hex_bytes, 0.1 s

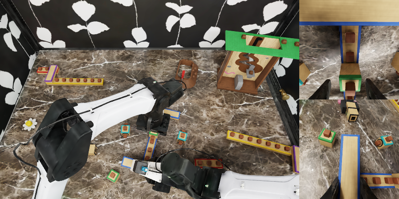R -16 655 145, -70 63 33, 27 -20 94, 31. L 9 658 277, 0 100 -1, 97 0 -26, 56. Camera 712, -1 85 53, 100 1 0

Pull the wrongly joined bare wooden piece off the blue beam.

800800800800800800FFF800801823800800800606
